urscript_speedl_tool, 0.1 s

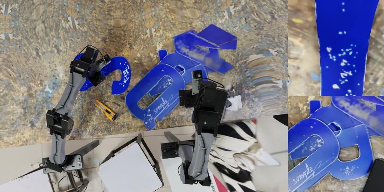R 198 1099 92, -4 88 48, 99 -1 10, 92. L -260 1363 204, 6 100 7, 63 1 -78, 92. Camera 1422, -1 100 6, 100 1 0

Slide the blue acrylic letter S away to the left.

speedl(in_tool([0.000, 0.000, 0.000, 0.00, 0.00, 0.00]), a=5) # right
rq_move(0) # right
speedl(in_tool([0.000, 0.000, 0.000, 0.01, -0.04, -0.02]), a=5) # left
rq_move(0) # left
